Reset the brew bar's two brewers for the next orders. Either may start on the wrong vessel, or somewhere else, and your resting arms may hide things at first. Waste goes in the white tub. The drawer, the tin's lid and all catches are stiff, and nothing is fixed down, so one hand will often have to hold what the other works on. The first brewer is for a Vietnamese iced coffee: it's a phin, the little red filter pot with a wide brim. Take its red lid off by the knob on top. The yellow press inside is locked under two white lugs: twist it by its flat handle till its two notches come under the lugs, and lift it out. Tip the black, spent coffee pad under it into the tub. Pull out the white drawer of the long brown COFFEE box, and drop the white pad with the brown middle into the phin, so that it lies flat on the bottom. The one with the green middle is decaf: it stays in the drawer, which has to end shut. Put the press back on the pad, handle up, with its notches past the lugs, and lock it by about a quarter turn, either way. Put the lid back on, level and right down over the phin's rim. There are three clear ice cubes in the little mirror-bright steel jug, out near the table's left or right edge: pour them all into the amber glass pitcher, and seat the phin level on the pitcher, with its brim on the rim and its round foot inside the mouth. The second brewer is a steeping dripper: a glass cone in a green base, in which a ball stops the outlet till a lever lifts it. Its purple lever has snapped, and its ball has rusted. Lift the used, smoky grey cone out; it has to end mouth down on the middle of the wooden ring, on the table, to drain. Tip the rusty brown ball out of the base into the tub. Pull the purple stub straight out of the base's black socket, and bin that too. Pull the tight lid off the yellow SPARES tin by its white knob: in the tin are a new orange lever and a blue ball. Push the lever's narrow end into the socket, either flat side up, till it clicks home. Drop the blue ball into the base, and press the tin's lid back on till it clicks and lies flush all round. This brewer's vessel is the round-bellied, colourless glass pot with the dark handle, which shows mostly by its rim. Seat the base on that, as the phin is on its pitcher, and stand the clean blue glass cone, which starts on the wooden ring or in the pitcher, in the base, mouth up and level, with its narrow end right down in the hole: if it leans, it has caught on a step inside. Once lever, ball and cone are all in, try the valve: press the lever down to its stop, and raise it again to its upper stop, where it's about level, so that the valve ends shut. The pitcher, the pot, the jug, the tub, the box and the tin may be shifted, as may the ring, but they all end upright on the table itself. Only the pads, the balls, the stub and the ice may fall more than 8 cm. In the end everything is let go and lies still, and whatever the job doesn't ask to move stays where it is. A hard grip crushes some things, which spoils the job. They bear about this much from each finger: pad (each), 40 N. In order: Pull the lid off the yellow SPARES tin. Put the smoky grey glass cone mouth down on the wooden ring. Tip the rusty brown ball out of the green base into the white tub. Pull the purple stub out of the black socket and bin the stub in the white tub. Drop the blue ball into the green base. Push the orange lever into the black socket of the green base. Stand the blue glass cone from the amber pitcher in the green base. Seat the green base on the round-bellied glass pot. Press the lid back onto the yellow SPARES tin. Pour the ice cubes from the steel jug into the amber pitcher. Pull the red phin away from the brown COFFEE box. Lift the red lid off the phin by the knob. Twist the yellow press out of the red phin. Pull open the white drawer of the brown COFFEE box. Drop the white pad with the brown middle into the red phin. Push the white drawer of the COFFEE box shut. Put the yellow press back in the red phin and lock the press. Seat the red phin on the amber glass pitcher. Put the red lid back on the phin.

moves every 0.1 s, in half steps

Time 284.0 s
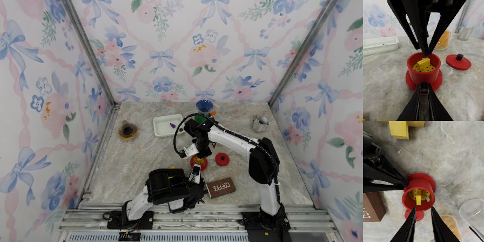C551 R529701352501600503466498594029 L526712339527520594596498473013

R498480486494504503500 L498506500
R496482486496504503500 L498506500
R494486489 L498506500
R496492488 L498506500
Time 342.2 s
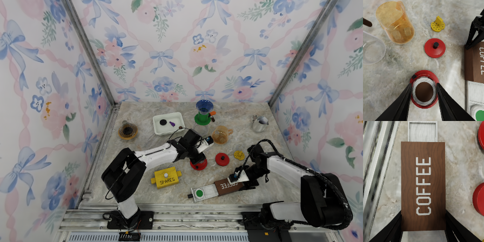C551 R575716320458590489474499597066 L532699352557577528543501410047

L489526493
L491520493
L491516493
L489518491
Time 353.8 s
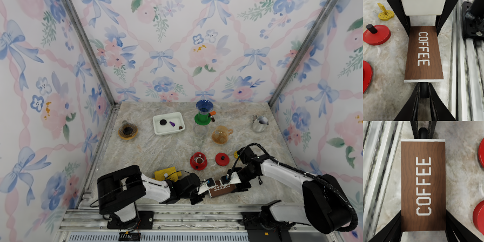C551 R566717317458590489474500596077 L537715310573566519526500403025

R500500500500498502521 L508502503500500502516
R501496508
R502496512
R501496510
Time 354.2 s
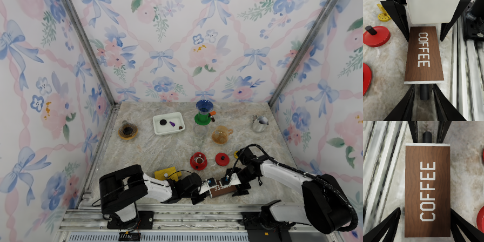C551 R565717316458590488473501596087 L538715310573566519525500403033

R508474511 L490486497
R514454512 L481470496
R518434512 L475454495
R519424506 L473442495
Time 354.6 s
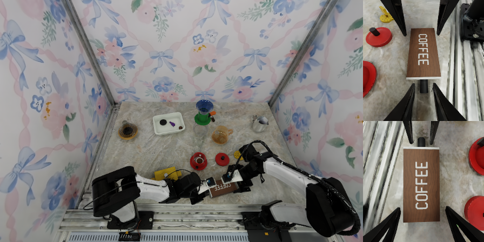C551 R567711320457590491474498596087 L536711310573566519525500403033

R521442505494514497496 L471450508505486493500
R521462507487530494500 L470458518507472491500
R522478513485544492491 L469472528511458489500
R521482519485552490494 L466484531510452487500
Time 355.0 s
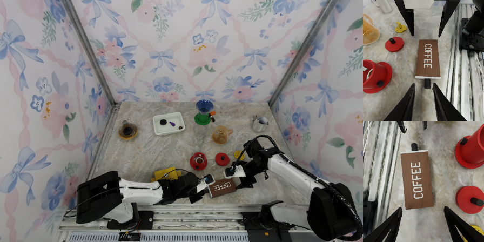C551 R569705322457590492486502599080 L534703311573561530535504406033

R520482530487556490491 L467492539512446482500
R523482535488558487494 L472486546515444478500
R525484537488558485492 L476480549516442472500
R527488537488560485495 L476482551518440469500
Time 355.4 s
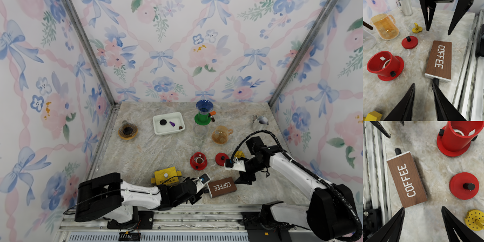C551 R571703326458591498511508599070 L531703315568554550555509417033

R527492539488560483492 L472492552516440470500
R529494539488560483494 L470494550518440469500
R528494543488562483492 L470492550518442469500
R528494545490562485495 L470490546518444467500
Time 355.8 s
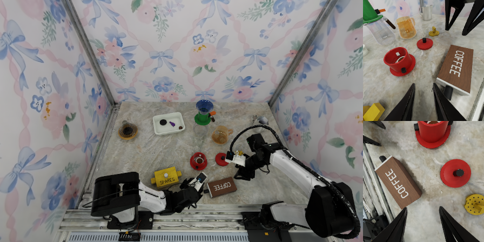C551 R573702330462592501537514592061 L529706321557544569573511433033

R528494547492562485493 L469490544518448467500
R529494549492562485495 L467494541516450470500
R529492551494562485492 L468498534514454472500
R529492553494562485495 L470498530514458472500
